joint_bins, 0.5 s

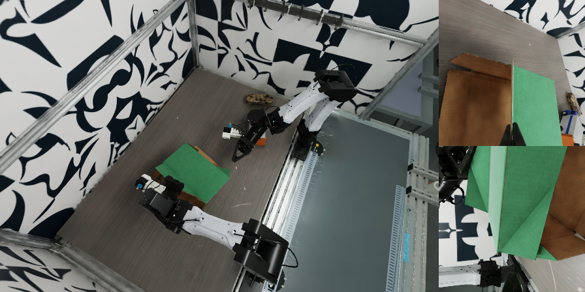R joints 34 84 29 33 -39 67, 246 -5 143, 23 93 -29, 7 -31 -95, 0. L joints 0 93 63 -13 42 -21, 425 193 175, 54 -67 -51, -20 -69 69, 3. Camera 127 384 944, 22 -45 -87, -90 -44 0

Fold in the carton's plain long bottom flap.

136 138 139 128 135 132 0 128 128 128 128 128 128 0
